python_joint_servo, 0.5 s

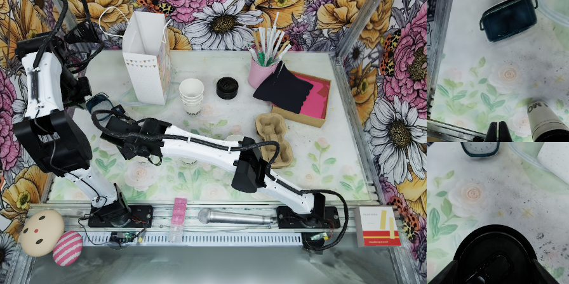R joints 75 145 147 -61 23 32, 215 260 142, 50 36 -79, 59 -81 1, 68. L joints 21 99 98 -85 0 -1, 304 421 200, 8 3 -100, 36 -93 0, 5. Camera -183 24 889, 46 -2 -89, 0 -100 2
right.servo_j([1.316, 2.536, 2.569, -1.058, 0.409, 0.557])
right.gripper.move(0.068)
left.servo_j([0.367, 1.720, 1.713, -1.481, -0.001, -0.013])
left.gripper.move(0.005)

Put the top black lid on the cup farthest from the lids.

right.servo_j([1.312, 2.534, 2.549, -1.038, 0.408, 0.553])
right.gripper.move(0.066)
